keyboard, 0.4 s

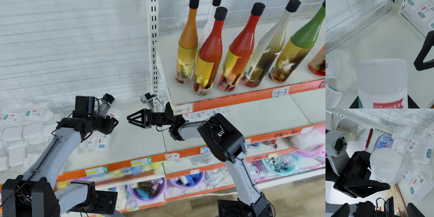R -122 734 428, -100 -4 -7, -7 94 33, 73. L -205 744 428, 32 78 54, 89 -4 -46, 47. Camera 885, 2 83 55, 100 -2 0

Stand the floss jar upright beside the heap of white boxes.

R> a4 x1 L> d2 r6 s10 i1 e1 l1 x44
